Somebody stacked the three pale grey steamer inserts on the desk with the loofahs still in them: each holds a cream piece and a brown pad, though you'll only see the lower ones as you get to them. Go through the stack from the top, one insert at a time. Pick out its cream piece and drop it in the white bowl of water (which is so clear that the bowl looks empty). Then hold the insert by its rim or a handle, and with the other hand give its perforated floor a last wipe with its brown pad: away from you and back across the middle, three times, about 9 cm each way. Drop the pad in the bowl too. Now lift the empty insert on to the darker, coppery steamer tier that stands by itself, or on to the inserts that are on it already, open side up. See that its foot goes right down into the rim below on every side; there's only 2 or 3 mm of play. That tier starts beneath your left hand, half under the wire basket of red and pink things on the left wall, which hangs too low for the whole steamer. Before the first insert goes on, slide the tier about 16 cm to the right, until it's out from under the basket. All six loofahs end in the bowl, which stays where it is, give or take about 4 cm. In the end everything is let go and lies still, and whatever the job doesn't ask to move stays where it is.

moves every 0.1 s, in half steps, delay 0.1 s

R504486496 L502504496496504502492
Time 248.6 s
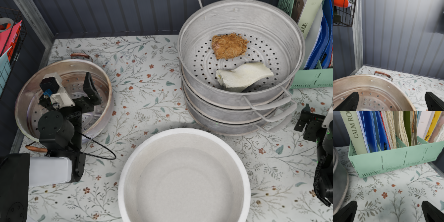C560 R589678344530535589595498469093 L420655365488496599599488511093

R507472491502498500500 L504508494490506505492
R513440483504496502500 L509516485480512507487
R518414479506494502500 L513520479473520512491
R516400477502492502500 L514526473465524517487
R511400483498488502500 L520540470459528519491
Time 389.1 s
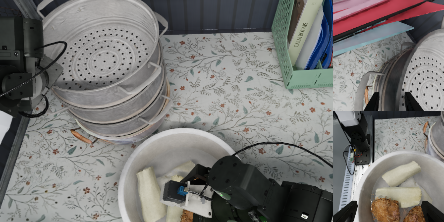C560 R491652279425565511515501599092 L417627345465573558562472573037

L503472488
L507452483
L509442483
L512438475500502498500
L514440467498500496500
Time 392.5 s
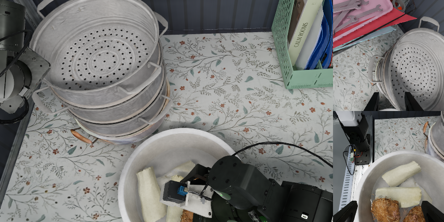C560 R491652279425565511515501599092 L423606332470574560564468570037

hold
hold
hold
hold
hold
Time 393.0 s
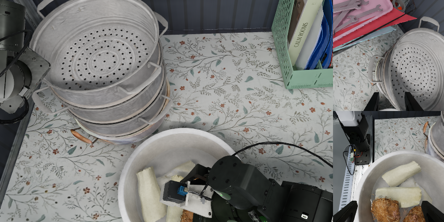C560 R491652279425565511515501599092 L423606332470574560564468570037

done
